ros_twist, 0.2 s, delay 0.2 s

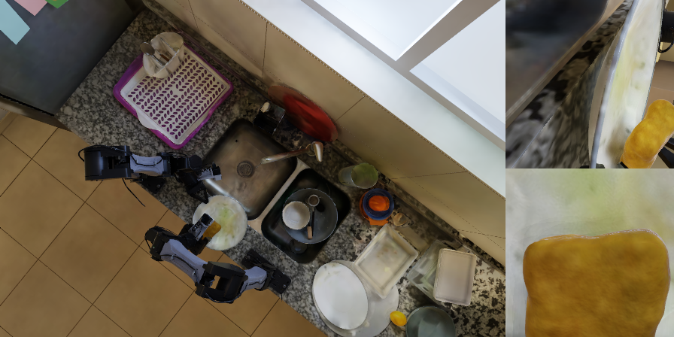R -30 -38 194, 35 -29 -89, -4 -96 29, 49. L 73 42 181, -29 -85 -44, -12 -43 90, 3. Camera 208 -82 1473, 6 4 -100, 62 -79 0

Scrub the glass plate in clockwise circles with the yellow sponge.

right_twist: {linear: {x: 0.094, y: -0.075, z: -0.011}, angular: {x: 0.42, y: 0.32, z: -0.11}}
right_gripper: {position: 0.010}
left_twist: {linear: {x: 0.000, y: 0.000, z: 0.000}, angular: {x: 0.00, y: 0.01, z: -0.02}}
left_gripper: {position: 0.000}
